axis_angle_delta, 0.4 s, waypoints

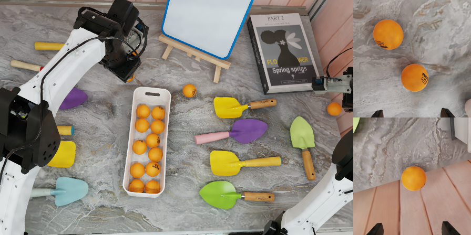R 364 -556 106, 4 -24 -97, 97 -22 10, 55. L 468 63 82, 23 -11 -97, -62 -78 -6, 57. Camera -4 0 856, 38 -10 -92, -4 -100 9

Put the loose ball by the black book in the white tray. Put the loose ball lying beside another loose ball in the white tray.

right position: 0.5 -0.7 -3.0; rotation: -0.26 0.58 0.77 4.1; gripper: 5.6
left position: 0.5 -0.3 -0.3; rotation: -0.72 -0.32 0.61 1.5; gripper: 5.8
